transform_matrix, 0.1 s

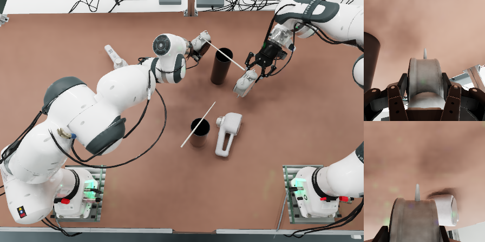R 472 -277 133, -62 49 -61, -68 -73 10, 59. L 619 -13 138, 50 -36 -79, 69 72 11, 60. Camera -41 36 1041, 32 1 -95, -1 -100 -2
right matrix: 0.400 -0.678 -0.617 0.472 -0.475 -0.729 0.493 -0.277 -0.784 0.096 -0.613 0.133; gripper: 0.059
left matrix: -0.529 0.687 0.499 0.619 0.597 0.719 -0.356 -0.013 -0.603 0.109 -0.790 0.138; gripper: 0.060

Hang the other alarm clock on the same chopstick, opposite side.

right matrix: 0.400 -0.678 -0.617 0.470 -0.474 -0.729 0.494 -0.278 -0.785 0.095 -0.613 0.135; gripper: 0.019
left matrix: -0.532 0.688 0.494 0.616 0.601 0.718 -0.352 -0.010 -0.597 0.110 -0.795 0.136; gripper: 0.019
